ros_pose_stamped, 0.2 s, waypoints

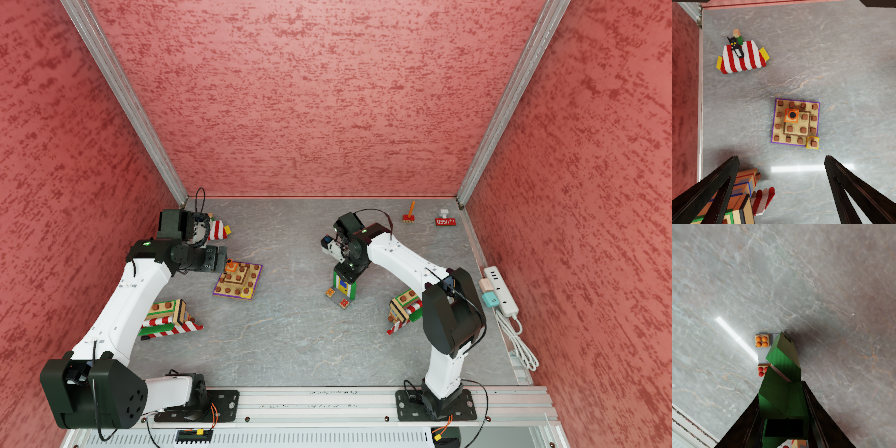R 326 -80 102, 15 20 -97, 76 -64 -2, 31. L 324 305 191, 50 1 -87, -5 -100 -3, 90. Camera -122 -36 893, 63 -1 -77, -1 -100 1
right_pose: {position: {x: 0.3265, y: -0.0801, z: 0.1023}, orientation: {x: -0.900, y: -0.417, z: -0.112, w: 0.060}}
right_gripper: {position: 0.0305}
left_pose: {position: {x: 0.3245, y: 0.3051, z: 0.1910}, orientation: {x: -0.965, y: 0.027, z: -0.259, w: 0.010}}
left_gripper: {position: 0.0896}

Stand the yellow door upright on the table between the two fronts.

right_pose: {position: {x: 0.3252, y: -0.0742, z: 0.1438}, orientation: {x: -0.897, y: -0.422, z: -0.115, w: 0.060}}
right_gripper: {position: 0.0167}
left_pose: {position: {x: 0.3238, y: 0.3051, z: 0.1912}, orientation: {x: -0.967, y: 0.030, z: -0.254, w: 0.009}}
left_gripper: {position: 0.0899}
